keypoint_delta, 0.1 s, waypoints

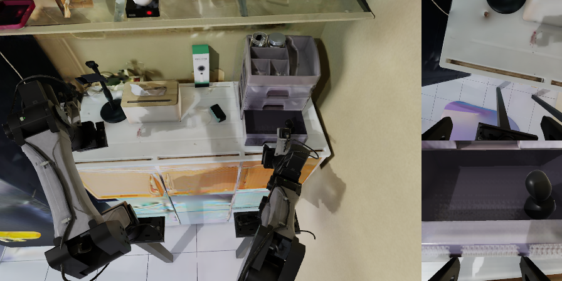R 234 761 439, 2 49 87, 100 1 -2, 64. L -340 577 346, -11 91 39, 96 0 27, 92. Camera 779, 0 85 52, 100 0 0

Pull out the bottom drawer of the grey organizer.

R500503491470498500525498501 L500499500504501502496501499
